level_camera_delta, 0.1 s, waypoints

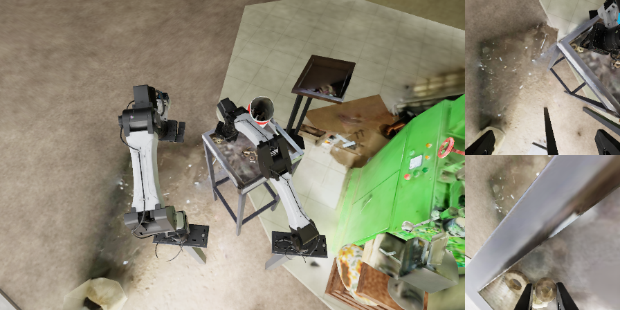R -44 969 645, -33 93 17, 90 36 -25, 23. L -213 687 478, 5 88 46, 100 -1 -9, 95. Camera 988, 1 87 50, 100 -1 0

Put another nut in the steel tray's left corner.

R495499509503499504506 L500500500
